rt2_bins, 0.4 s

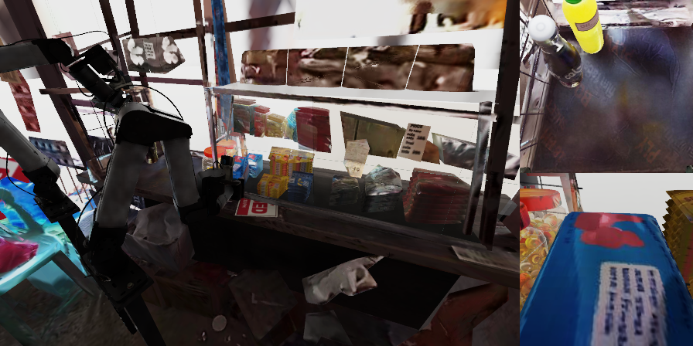R 410 -270 80, 92 37 -11, 37 -93 -2, 64. L 299 169 279, 54 14 -83, 25 -97 0, 91. Camera -56 -716 469, 71 50 -50, 58 -82 -1

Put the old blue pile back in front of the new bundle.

0 131 128 125 128 128 128 192 128 128 128 128 128 128 3
